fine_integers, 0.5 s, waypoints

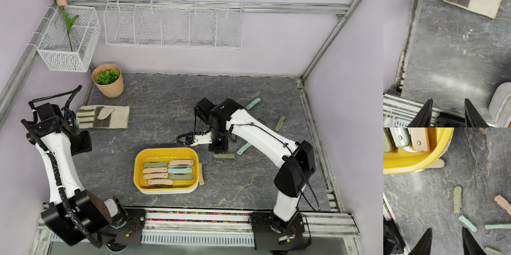R 247 -62 158, -2 -4 -100, 100 -3 -2, 39. L 215 427 192, 23 8 -97, 31 -95 0, 40. Camera -96 43 936, 48 -1 -88, 2 -100 2
24690,-6194,15802,22400,21809,-580,3868,21504,42693,19215,-30418,-4864,-3769,4005

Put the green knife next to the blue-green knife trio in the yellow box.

27441,-11102,5078,21971,22462,-245,3896,21506,42691,19219,-30407,-4863,-3781,3960
